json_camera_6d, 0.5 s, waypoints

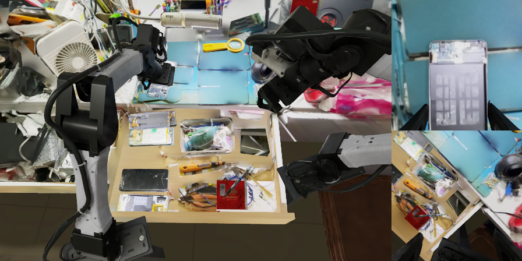R 186 -90 614, -22 16 96, 73 -63 27, 85. L -119 -183 887, 15 2 99, 97 17 -15, 69. Camera 714, -6 -46 -89
{"right": {"position": [0.186, -0.090, 0.614], "rotation": [-0.651, -0.759, -0.018, 0.727, -0.631, 0.270], "gripper": 0.085}, "left": {"position": [-0.119, -0.183, 0.887], "rotation": [0.173, -0.985, -0.005, 0.973, 0.172, -0.152], "gripper": 0.069}}

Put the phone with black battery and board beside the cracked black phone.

{"right": {"position": [0.186, -0.090, 0.614], "rotation": [-0.651, -0.759, -0.019, 0.728, -0.631, 0.270], "gripper": 0.084}, "left": {"position": [-0.137, -0.134, 0.796], "rotation": [0.487, -0.869, -0.092, 0.818, 0.490, -0.302], "gripper": 0.063}}
